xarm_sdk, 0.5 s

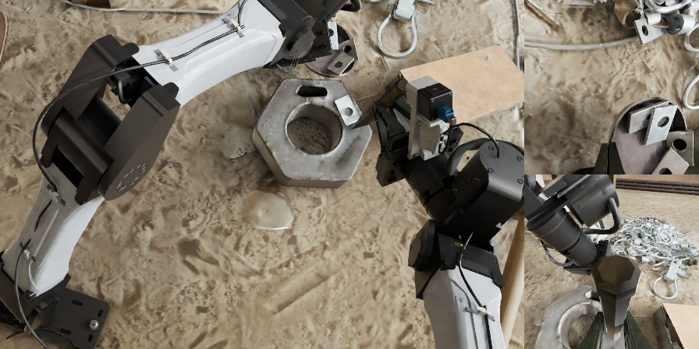R 365 -132 188, 74 61 -27, 64 -76 4, 20. L 486 2 68, 47 -10 -88, 41 -86 32, 4. Camera -2 4 851, 32 -2 -95, 30 -95 12
right.set_servo_cartesian([365.2, -132.2, 188.3, 171.9, -74.0, 48.0])
right.set_gripper_position(186)
left.set_servo_cartesian([485.7, 2.4, 67.6, 160.2, -21.4, 33.0])
left.set_gripper_position(34)

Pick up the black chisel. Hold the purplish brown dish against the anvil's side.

right.set_servo_cartesian([370.1, -128.9, 188.7, 172.6, -74.2, 48.0])
right.set_gripper_position(0)
left.set_servo_cartesian([483.1, -3.9, 63.7, 160.1, -21.1, 33.1])
left.set_gripper_position(0)
